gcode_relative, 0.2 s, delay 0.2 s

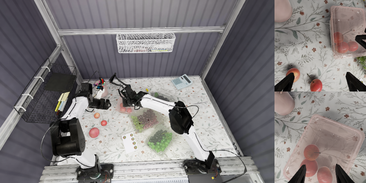R 423 119 95, 54 28 -80, 24 -96 -17, 54. L 378 281 134, 41 -32 -85, -28 -94 21, 92. Camera -127 64 870, 64 -2 -77, -4 -100 -1

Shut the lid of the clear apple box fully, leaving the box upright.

T1 G91 G1 X1.5 Y4.6 Z-0.4 A0.0 B0.0 C0.0 S43.1
T2 G91 G1 X0.0 Y0.0 Z0.0 A0.0 B0.0 C0.0 S92.6
